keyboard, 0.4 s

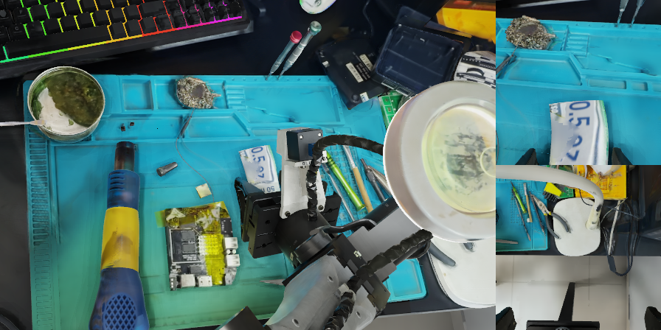R 543 389 99, -6 87 49, 99 -1 14, 93. L 230 692 268, -24 60 76, 96 4 27, 55. Camera 707, 27 89 37, 96 -29 0

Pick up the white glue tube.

L> x19
